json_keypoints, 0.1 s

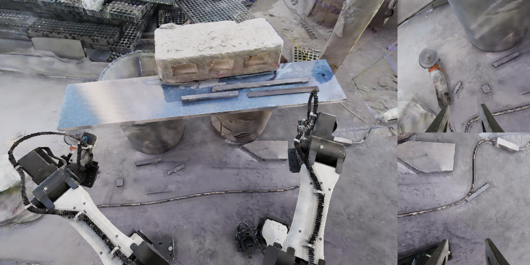R 175 -333 250, 26 -34 -90, -18 -94 30, 42. L 242 333 270, 70 1 -71, -31 -90 -32, 35. Camera -96 10 920, 53 -3 -85, -10 -99 -2
{"right": {"points": [143.1, -292.8, 358.2, 180.4, -304.0, 240.5, 169.2, -362.2, 258.9]}, "left": {"points": [157.6, 332.2, 355.6, 233.2, 308.6, 261.3, 250.4, 358.1, 278.9]}}

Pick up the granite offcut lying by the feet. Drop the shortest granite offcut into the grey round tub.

{"right": {"points": [171.9, -360.4, 299.9, 204.6, -360.0, 180.3, 172.2, -412.7, 187.5]}, "left": {"points": [169.6, 360.6, 285.1, 227.4, 337.8, 178.7, 254.4, 382.4, 198.4]}}
